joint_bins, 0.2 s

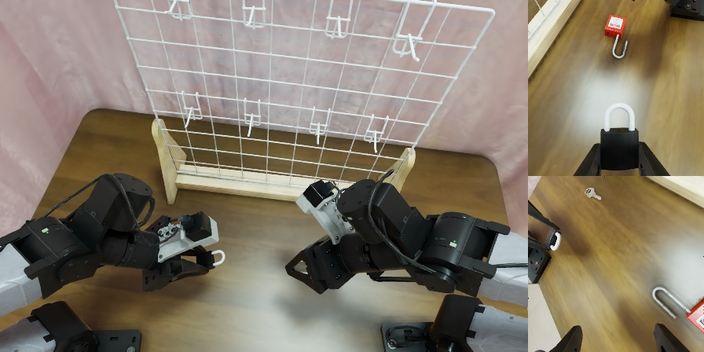R joints 54 52 34 -32 -12 28, 118 -73 131, 18 63 -75, 56 -70 -45, 64. L joints -41 50 28 -31 30 29, 125 102 112, 7 -70 -71, -99 -16 6, 31. Camera -83 -1 720, 52 -1 -85, -2 -100 0

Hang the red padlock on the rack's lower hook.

118 134 126 124 127 92 178 124 123 120 131 114 117 58
